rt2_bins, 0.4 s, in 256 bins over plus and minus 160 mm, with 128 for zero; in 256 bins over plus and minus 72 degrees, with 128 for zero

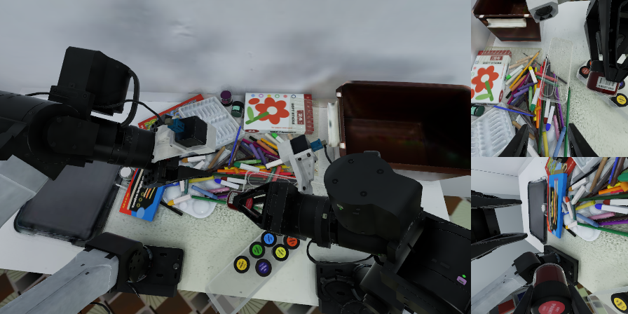R 115 10 187, 19 84 -50, -3 -51 -86, 33. L 179 85 195, 10 -75 -66, -100 -6 -8, 40. Camera 50 2 557, 36 8 -93, 8 -100 -5

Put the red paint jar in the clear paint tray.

0 77 132 99 91 123 165 192 187 130 96 149 134 168 151
